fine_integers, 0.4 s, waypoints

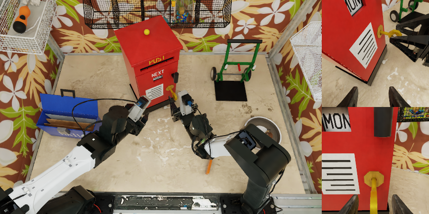R 398 -36 151, 91 42 1, 42 -91 0, 46. L 321 94 180, 75 -43 -50, -59 -77 -22, 45. Camera -5 10 855, 45 2 -89, 1 -100 -2
39785,-3621,15083,-19685,-4376,-19913,4644,32128,9366,17981,24146,-9916,14919,4546

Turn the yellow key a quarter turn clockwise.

39795,-3586,14779,-19735,-4426,-19798,4078,32132,9359,17969,24147,-9928,14933,4508
